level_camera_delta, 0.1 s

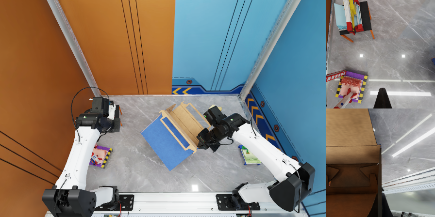R 166 687 340, -43 90 2, 62 31 -72, 3. L -256 638 432, 1 87 50, 100 0 -1, 0. Camera 875, -1 76 65, 100 1 0

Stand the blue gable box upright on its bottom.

R507491506517488483497 L500500500500500500501
